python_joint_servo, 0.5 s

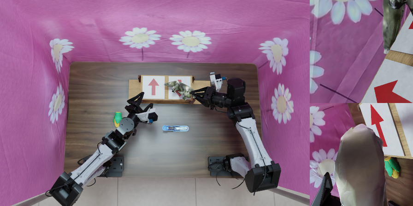R joints 10 77 57 -24 -53 66, 309 -116 228, 28 87 -41, -35 -31 -88, 21. L joints -41 60 27 18 -9 44, 289 93 204, 82 -51 -25, -52 -49 -71, 75. Camera 82 57 1314, 17 0 -99, 0 -100 0
right.servo_j([0.180, 1.349, 0.997, -0.416, -0.926, 1.151])
right.gripper.move(0.021)
left.servo_j([-0.722, 1.050, 0.472, 0.318, -0.159, 0.766])
left.gripper.move(0.075)

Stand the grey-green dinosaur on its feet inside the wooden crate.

right.servo_j([-0.011, 1.118, 0.874, -0.531, -0.776, 0.685])
right.gripper.move(0.000)
left.servo_j([-0.671, 1.063, 0.603, -0.123, -0.240, 0.372])
